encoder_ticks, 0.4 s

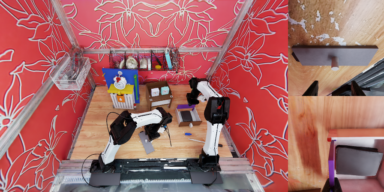R joints 0 124 109 -75 0 87, 418 -309 97, 0 -1 -100, -100 -5 0, 5. L joints -60 119 93 -83 -2 7, 163 38 74, -14 31 -94, -92 -40 0, 46. Camera -153 63 862, 66 0 -75, -1 -100 -1
2051,3455,3286,1195,2046,3033,5,1366,3403,3102,1102,2022,2126,46

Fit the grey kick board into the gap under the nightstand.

2051,3471,3293,1189,2048,3035,0,1366,3403,3102,1102,2022,2126,46
